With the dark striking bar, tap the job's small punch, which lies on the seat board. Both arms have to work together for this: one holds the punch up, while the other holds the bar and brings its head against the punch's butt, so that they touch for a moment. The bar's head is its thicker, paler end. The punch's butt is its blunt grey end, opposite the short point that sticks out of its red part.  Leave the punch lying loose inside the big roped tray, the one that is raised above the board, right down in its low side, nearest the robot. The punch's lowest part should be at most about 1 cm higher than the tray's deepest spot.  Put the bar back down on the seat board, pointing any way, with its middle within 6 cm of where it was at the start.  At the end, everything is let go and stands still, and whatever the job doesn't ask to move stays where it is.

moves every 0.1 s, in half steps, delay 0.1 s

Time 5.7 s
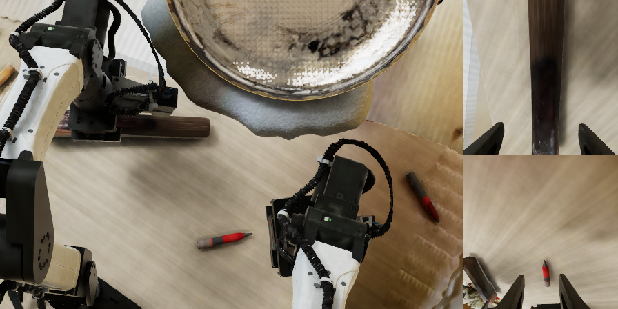C575 R516751288474594520511524403036 L456750332510600501496501400073

R449498438490494478500
R458512466488502475500
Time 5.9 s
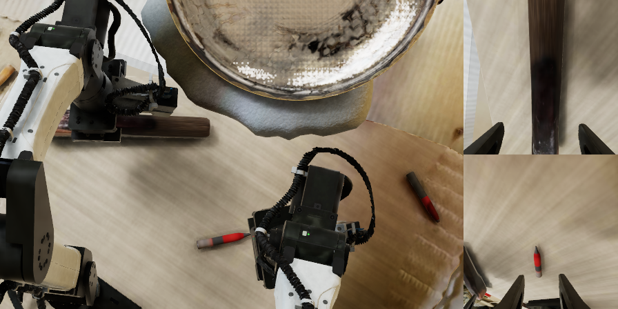C575 R509750283475595518518522404036 L456750332510600501496501400073

R468524492485506474500
R474532508485508474500
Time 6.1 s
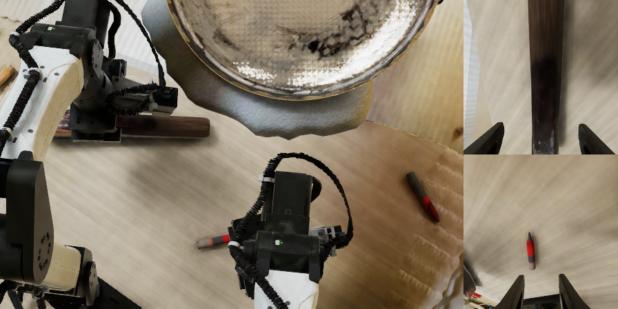C575 R504750281478597514522519404036 L456750332510600501496501400073

R486530519491510475500
R499518534500510478500
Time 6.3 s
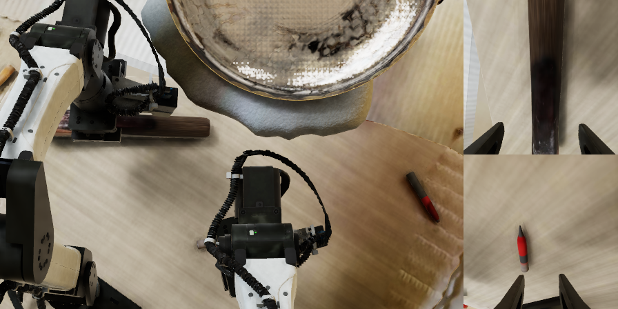C575 R500754279482598506524510403036 L456750332510600501496501400073

R505512543505508482500
R509512542506508484500
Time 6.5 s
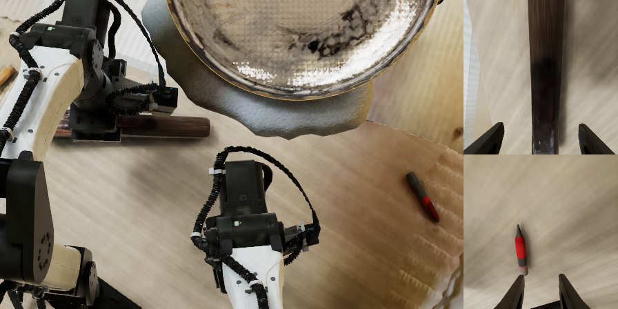C575 R499755280486599503523506403036 L456750332510600501496501400073

R508510538507506486500
R508508533508504487500
